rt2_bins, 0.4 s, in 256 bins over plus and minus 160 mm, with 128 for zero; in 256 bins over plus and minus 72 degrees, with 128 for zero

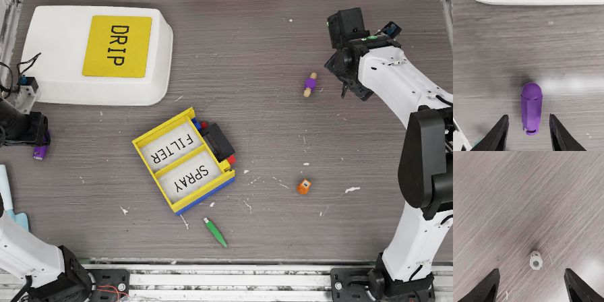R 446 -288 64, 37 -35 -86, -73 -68 -3, 71. L 306 430 38, 1 0 -100, -5 -100 0, 48. Camera -8 -7 851, 33 1 -94, 0 -100 -2

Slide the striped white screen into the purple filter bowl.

0 128 126 122 128 130 130 129 124 126 121 127 131 128 124
